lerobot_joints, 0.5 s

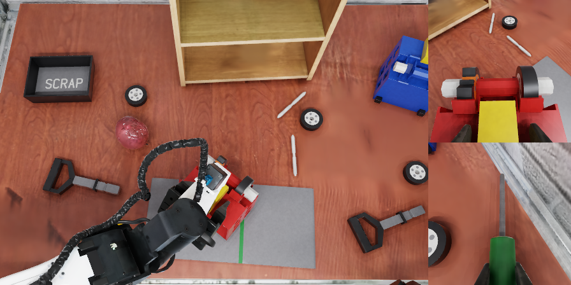R joints -49 72 15 11 -15 -14, 222 -494 38, 63 -34 -70, -48 -88 0, 22. L joints -63 69 37 -8 -18 -14, 202 22 146, 60 -51 -61, -65 -76 0, 53. Camera 22 22 855, 37 0 -93, 0 -100 0
{"right_j1.pos": -48.9, "right_j2.pos": 72.4, "right_j3.pos": 15.4, "right_j4.pos": 11.5, "right_j5.pos": -14.6, "right_j6.pos": -14.4, "right_grip.pos": 23, "left_j1.pos": -62.7, "left_j2.pos": 68.5, "left_j3.pos": 36.7, "left_j4.pos": -8.1, "left_j5.pos": -17.9, "left_j6.pos": -14.1, "left_grip.pos": 57}

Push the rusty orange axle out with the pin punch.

{"right_j1.pos": -44.6, "right_j2.pos": 51.7, "right_j3.pos": 16.6, "right_j4.pos": -12.4, "right_j5.pos": -24.9, "right_j6.pos": -22.2, "right_grip.pos": 0, "left_j1.pos": -62.7, "left_j2.pos": 68.5, "left_j3.pos": 36.7, "left_j4.pos": -8.1, "left_j5.pos": -17.9, "left_j6.pos": -14.1, "left_grip.pos": 55}
